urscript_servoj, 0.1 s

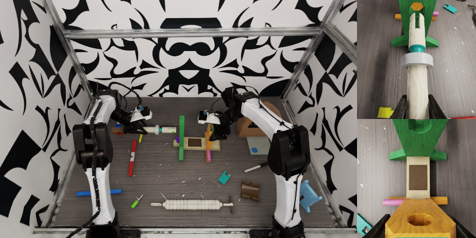R joints 18 122 108 -64 -28 -67, 410 -86 129, 2 50 -87, 100 -3 0, 73. L joints 5 129 114 -81 44 98, 421 213 132, -5 -71 -70, -100 3 4, 26. Camera -126 59 882, 63 0 -78, 0 -100 0
servoj([0.3133, 2.1281, 1.8798, -1.1208, -0.4911, -1.1661]) # right
rq_move(49) # right
servoj([0.0880, 2.2578, 1.9933, -1.4137, 0.7718, 1.7160]) # left
rq_move(182) # left

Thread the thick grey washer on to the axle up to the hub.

servoj([0.3133, 2.1282, 1.8771, -1.1175, -0.4906, -1.1660]) # right
rq_move(63) # right
rq_move(220) # left
